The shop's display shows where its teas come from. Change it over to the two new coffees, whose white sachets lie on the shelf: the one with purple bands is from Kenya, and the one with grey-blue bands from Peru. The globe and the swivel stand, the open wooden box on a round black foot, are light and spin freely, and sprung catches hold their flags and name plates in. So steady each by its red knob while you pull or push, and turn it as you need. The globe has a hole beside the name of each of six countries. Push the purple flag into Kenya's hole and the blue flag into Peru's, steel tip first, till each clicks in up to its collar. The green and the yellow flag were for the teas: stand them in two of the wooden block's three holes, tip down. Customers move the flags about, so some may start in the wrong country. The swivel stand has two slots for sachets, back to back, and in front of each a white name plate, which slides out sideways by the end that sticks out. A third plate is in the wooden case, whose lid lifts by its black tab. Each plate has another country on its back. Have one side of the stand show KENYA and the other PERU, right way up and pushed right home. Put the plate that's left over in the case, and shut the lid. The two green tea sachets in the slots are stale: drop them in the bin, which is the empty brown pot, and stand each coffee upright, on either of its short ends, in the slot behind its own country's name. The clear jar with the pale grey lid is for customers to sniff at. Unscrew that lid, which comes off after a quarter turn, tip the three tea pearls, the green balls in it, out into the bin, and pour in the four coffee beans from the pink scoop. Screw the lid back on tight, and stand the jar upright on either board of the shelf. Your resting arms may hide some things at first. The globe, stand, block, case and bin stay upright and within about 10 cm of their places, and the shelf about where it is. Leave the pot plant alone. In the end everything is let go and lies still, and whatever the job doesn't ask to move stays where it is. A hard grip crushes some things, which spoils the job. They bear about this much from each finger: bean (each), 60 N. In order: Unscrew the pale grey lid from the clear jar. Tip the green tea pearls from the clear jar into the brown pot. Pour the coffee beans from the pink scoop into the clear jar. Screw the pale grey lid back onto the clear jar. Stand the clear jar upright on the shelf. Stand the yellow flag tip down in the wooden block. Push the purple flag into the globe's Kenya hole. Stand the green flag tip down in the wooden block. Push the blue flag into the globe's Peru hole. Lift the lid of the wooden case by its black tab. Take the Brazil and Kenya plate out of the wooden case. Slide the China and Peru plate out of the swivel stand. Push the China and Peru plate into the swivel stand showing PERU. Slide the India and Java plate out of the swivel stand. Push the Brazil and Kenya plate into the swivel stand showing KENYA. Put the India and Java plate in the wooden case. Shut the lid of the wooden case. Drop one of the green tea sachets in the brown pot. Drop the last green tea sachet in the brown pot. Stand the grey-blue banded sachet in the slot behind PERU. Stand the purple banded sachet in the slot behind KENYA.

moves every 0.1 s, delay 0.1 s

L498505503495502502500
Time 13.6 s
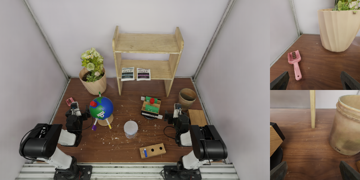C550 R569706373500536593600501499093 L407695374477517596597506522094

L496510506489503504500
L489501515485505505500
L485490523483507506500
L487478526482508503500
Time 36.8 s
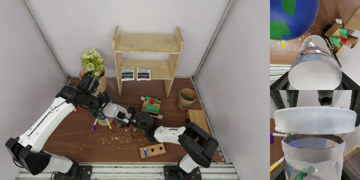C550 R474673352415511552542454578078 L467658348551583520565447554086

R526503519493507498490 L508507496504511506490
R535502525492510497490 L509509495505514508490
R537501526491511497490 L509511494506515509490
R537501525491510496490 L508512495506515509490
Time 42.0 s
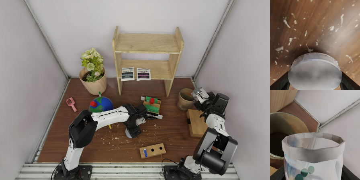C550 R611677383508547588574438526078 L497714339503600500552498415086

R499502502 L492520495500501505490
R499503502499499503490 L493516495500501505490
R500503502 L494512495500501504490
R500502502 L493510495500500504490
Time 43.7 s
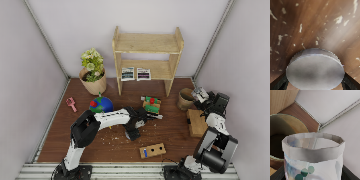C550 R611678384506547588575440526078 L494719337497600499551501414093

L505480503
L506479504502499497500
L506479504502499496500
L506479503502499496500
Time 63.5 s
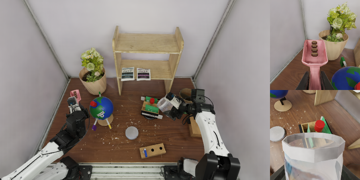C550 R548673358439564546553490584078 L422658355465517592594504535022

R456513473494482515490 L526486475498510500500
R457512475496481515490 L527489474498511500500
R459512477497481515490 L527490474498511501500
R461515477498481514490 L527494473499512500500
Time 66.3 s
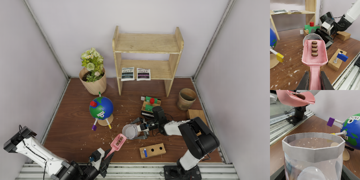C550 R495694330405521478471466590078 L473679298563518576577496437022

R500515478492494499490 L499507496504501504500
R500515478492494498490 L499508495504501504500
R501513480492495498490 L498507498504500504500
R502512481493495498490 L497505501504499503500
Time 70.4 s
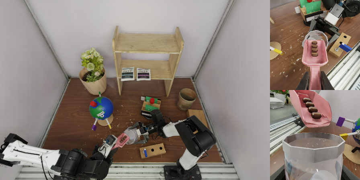C550 R495698323407520470465473590078 L477675302550562561577501436022

L497500494474506523500
L497499494474506523500
L498497495474506522500
L499498495473506522500
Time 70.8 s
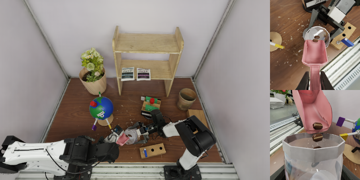C550 R495698323407520470465473590078 L479672305535582545577502437022

L500498497475505520500
L501496497476505518500
L500498495482505513500
L498501494487504509500
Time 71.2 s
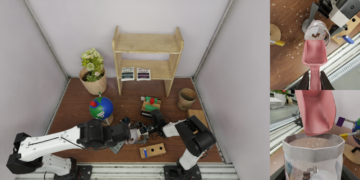C550 R495698323407520470465473590078 L482668309520594528578503437022

L496504493491504506500
L499502496493502503500
L502502498494502502500
L502502498495502501500
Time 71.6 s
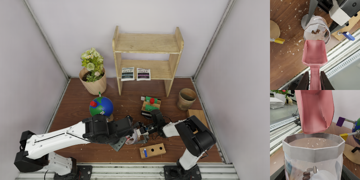C550 R495698323407520470465473590078 L482667309515596522577503436022

L501503497495502501500
L500503496496502501500
L500503496496502500500
L501504496496502500500
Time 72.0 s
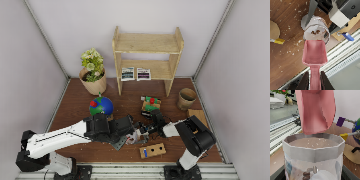C550 R495698323407520470465473590078 L483667309515597521577503436022

L500503497496501500500
L500503498
L500503498
L500502499
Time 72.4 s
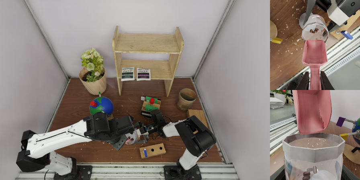C550 R495698323407520470465473590078 L483667308515597518576500435022

hold
hold
hold
L498500499504499498500
L498499498508497495500
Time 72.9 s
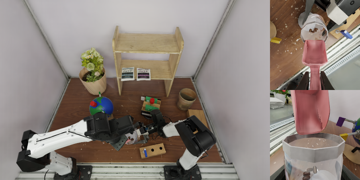C550 R495698323407520470465473590078 L483668308515597517576500435022

R500496509500505498490 L490498490514497490500
R500493519499509497490 L484492484519496484500
R500487527500513496490 L480487489519497484500
R500481531501515496490 L483483499516496485500
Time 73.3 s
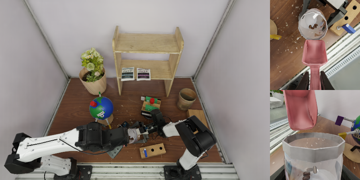C550 R494698325406521472467474591078 L478670302520595526574503432022

R501479534501517497490 L487485507514496488500
R502480534500517497490 L486489507513498491500
R502482534500518497490 L485486513514498492500
R502480535501518497490 L485480523514497491500
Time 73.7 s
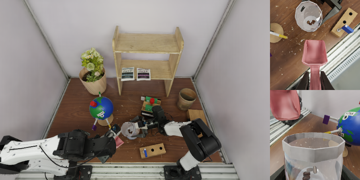C550 R494692333404524485479473594078 L472667301529589536574504432022

R503478535502518498490 L486476530515496491500
R504478535502518499490 L485476533515497492500
R505474542503522499490 L481471541519495492500
R506469549504526499490 L478466548523492490500
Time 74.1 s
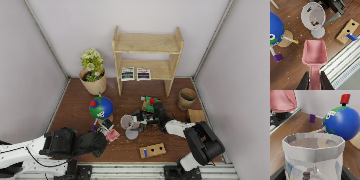C550 R493687342403526499492470595078 L466661308534582547576505436022

R506464552506527500490 L478465549524490490500
R507465550506527501490 L480466546523490491500
R508472542504524501490 L486470539521491493500
R509473542504525501490 L486471537520490493500
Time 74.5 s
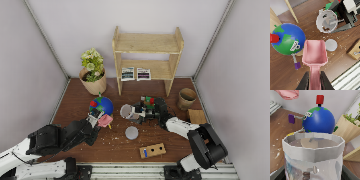C550 R493679355406526521511465593078 L457653321534569565584509446022

R509468543506525502490 L485472538520489493500
R509467539506523503490 L485473534518489492500
R510465539507524503490 L482473535518487492500
R510464539508525504490 L480473535519486491500
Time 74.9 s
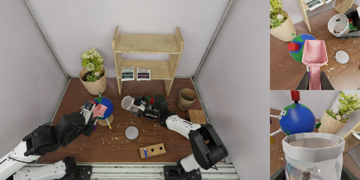C550 R495673366412525541530462588078 L450648331527558577590513459022

R508466534508522504490 L483477532516487492500
R509464535508522505490 L480479532516486492500
R510463537508523505490 L478480534516484491500
R509465534508521505490 L479483530515485492500
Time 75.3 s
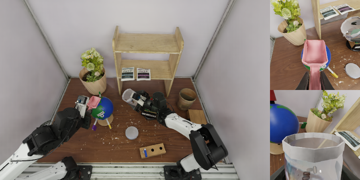C550 R497667374421522557545458579078 L443646340516548586596513475022

R508469532507520505490 L479487530514486492500
R508474530506518504490 L477489531514485492500
R508475528506517504490 L474492531513484492500
R506477523506514504490 L476496530512486493500
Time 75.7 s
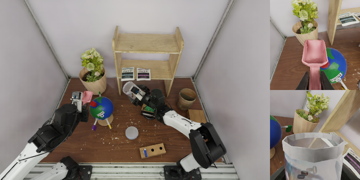C550 R497660382430517570557455569078 L434648349501542591599512493022

R504481516505510504490 L477500531511487494500
R502484512504507504490 L475504532511487495500
R502485509504506504490 L484499525510491495500
R502485508504505504490 L484498523510492495500
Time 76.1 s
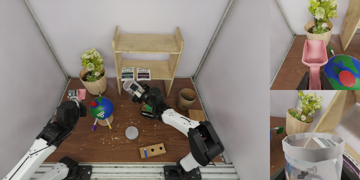C550 R498657386435516575562454563078 L424654358486540591599510511022

R502486506504504504490 L482499524511492495500
R502486506504503504490 L475505526510489495500
R502486506504503504490 L483502522509492496500
R502486506504503504490 L484501522510493496500
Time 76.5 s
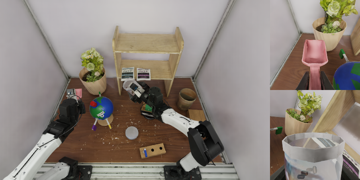C550 R498657386436516575563454563078 L417661364476540589597510522022

R502487505504503503490 L482502523511492496500
R502490503503502503490 L475507525511490496500
R501494502 L483503521510493497500
L483503520511493497500
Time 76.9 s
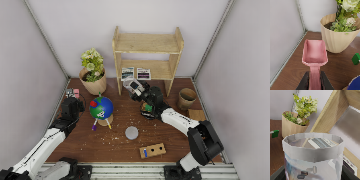C550 R498654388438511577566454560078 L410669370468540586595510531022

L482502522513492497500
L476509524512490497500
L481504519511492497500
L481502519513492497500
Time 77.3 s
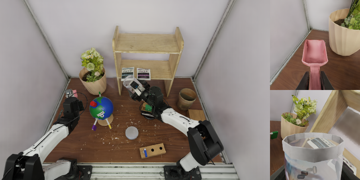C550 R498653388438510578566454559078 L403677375461540583592509538022

L480502520514491497500
L476511522513490497500
L481506517512492497500
L481504516513491498500
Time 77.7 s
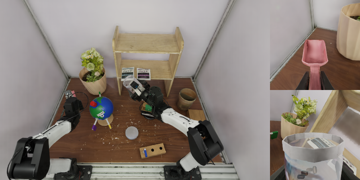C550 R498653388438510578566454559078 L397686380456540580589508545022

L481503518515491498500
L477513520514489498500
L481509515513491498500
L483508513513492498500
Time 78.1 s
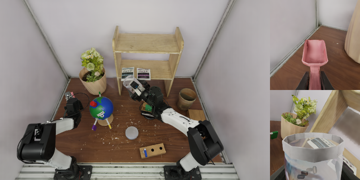C550 R498653388438510578566454559078 L392695384450539578586506551022

L483507513514492499500
L481515514512491499500
L484513511510492499500
L487506510510494499500
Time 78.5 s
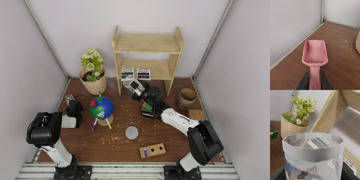C550 R498653388438510578566454559078 L387706386446539575582505556022

L490498511511495499500
L491498512511495499500
L493498511509496499500
L494496509509496499500
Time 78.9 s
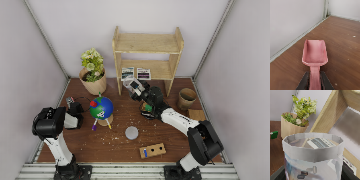C550 R498653388438510578566454559078 L385714387445540573581505559022

L495493508509497500500
L496493507509497500500
L496492507509497500500
L496495506507497500500
